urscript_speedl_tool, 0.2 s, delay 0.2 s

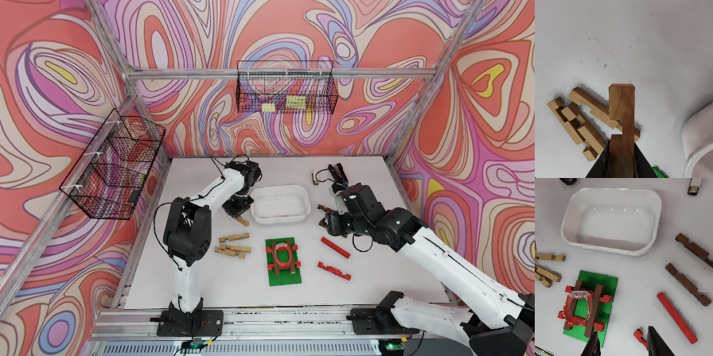R 194 650 367, -34 79 51, 93 22 29, 35. L -121 777 460, -20 98 -1, 67 15 72, 15. Camera 885, 0 77 64, 100 0 0

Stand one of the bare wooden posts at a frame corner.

speedl(in_tool([-0.025, -0.076, 0.034, 0.00, 0.18, -0.33]), a=5) # right
rq_move(155) # right
speedl(in_tool([-0.093, 0.093, -0.058, -0.17, -0.28, 0.17]), a=5) # left
rq_move(255) # left
